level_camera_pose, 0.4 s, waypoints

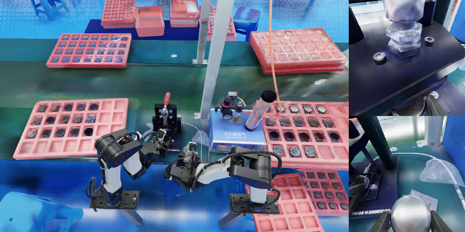R 61 919 409, 3 41 91, 98 15 -10, 51. L -50 932 486, 46 34 82, 87 0 -49, 48. Camera 978, 0 83 56, 100 0 0
R515730352503541591598515490051 L487733372546534582587500451048

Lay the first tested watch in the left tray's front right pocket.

R515726352502540591598519490048 L489728373548526584587498451045
